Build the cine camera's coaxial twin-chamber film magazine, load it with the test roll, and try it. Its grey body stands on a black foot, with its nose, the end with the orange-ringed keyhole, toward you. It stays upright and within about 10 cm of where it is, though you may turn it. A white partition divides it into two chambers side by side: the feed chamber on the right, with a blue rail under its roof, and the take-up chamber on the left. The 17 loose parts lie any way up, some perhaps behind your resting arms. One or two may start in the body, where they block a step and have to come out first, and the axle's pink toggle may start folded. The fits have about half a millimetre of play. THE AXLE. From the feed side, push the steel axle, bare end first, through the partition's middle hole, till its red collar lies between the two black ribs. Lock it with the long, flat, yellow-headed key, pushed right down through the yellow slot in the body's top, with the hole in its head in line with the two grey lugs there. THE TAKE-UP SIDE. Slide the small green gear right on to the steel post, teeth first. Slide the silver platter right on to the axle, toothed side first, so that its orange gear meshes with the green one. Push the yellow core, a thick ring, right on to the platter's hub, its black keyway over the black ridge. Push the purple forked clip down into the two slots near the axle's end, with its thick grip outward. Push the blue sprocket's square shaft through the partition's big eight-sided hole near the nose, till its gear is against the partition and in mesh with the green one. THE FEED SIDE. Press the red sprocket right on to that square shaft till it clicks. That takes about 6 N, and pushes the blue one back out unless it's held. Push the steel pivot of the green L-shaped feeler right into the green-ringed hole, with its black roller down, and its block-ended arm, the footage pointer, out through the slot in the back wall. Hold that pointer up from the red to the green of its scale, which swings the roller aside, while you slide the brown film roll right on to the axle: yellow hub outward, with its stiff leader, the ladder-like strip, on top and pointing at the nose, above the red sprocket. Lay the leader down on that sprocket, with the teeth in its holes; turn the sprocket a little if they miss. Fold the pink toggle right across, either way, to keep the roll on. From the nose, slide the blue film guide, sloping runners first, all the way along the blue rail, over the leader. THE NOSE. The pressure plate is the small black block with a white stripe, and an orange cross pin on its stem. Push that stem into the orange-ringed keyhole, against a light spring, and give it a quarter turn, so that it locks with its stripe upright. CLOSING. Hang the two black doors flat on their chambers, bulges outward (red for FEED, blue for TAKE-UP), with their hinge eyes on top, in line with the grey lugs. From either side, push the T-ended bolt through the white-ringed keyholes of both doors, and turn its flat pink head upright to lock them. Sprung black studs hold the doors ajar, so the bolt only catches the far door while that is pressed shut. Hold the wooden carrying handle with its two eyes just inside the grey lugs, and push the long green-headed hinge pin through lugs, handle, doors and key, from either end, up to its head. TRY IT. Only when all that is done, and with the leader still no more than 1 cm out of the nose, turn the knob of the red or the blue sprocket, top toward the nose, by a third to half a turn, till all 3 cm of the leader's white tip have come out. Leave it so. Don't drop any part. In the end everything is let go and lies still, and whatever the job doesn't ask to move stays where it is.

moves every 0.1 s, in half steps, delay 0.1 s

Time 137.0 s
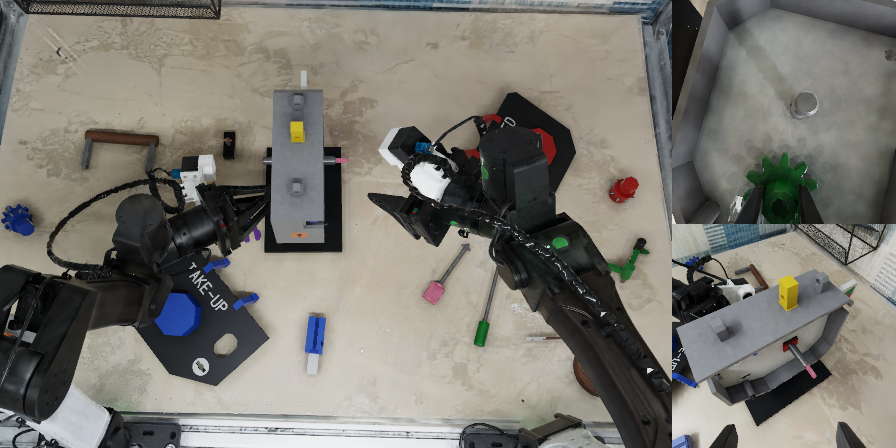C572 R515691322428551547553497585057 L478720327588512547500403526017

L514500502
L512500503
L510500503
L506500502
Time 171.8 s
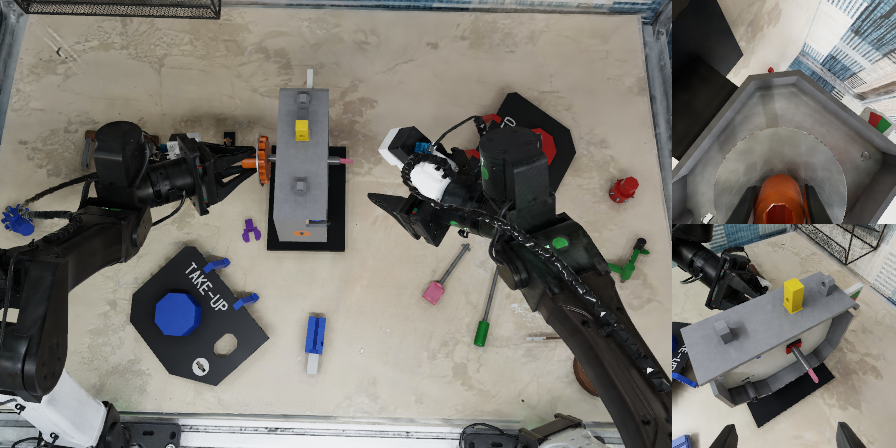C572 R515691322428551547553497585057 L469721341589525538496422562024

L511500497
hold
L494504500
L494504500
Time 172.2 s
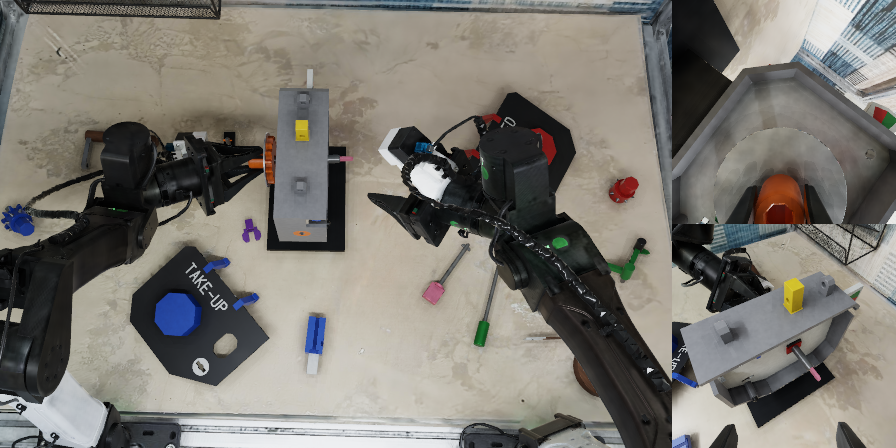C572 R515691322428551547553497585057 L472721341590524537496421561024

L494504500
L494504500
L496504499
L496504499
L496504499
L498504499
L498504499
L509504498
L519502499
L527500499
L533498499
L529498500
L529498500
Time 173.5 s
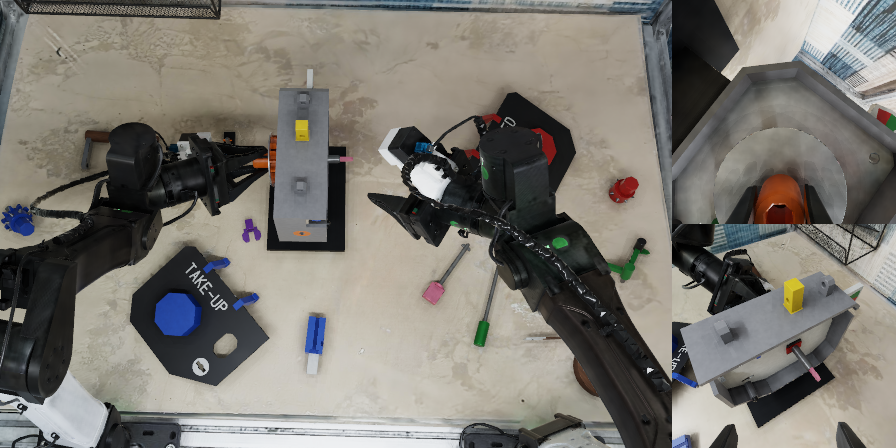C572 R515691322428551547553497585057 L474721341589525538496421561024

L527498499
L531498500
L527498499
L523498500
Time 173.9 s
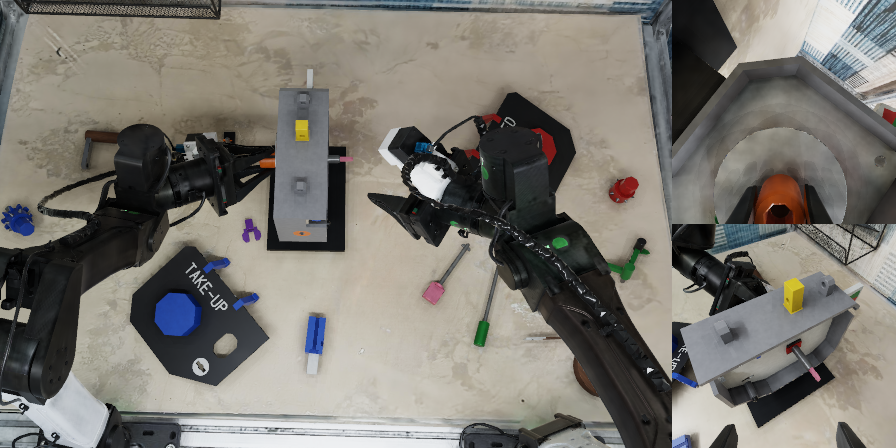C572 R515691322428551547553497585057 L476720341589525538496421561024

L521498499
L523498500
L527498499
L531498500
L535498499
L533498499
L532498498
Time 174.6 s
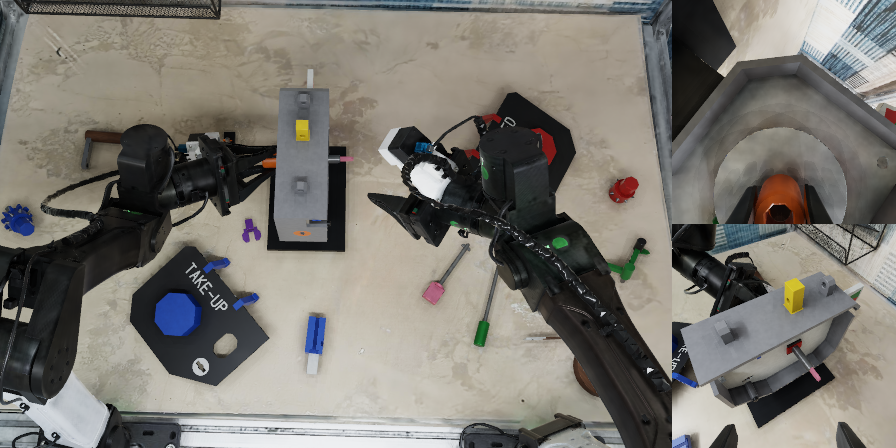C572 R515691322428551547553497585057 L477720341589525539495421561024

L527498499
L527498499
L525498498
L523498498
